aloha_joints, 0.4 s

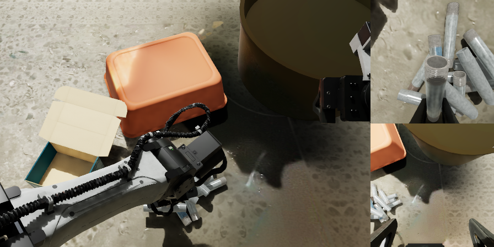R joints -13 78 97 -83 -6 -11, 279 -278 310, 46 -1 -89, -2 -100 0, 94. L joints -51 92 59 -53 -13 -64, 212 33 74, 22 9 -97, 25 -97 -3, 20. Camera 0 4 720, 51 -2 -86, -1 -100 1
[-0.884, 1.607, 1.038, -0.924, -0.231, -1.125, 0.21, -0.230, 1.354, 1.695, -1.446, -0.098, -0.185, 1.00]

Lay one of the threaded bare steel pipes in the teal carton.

[-0.853, 1.567, 1.138, -1.044, -0.211, -1.143, 0.00, -0.230, 1.354, 1.695, -1.446, -0.098, -0.185, 1.00]
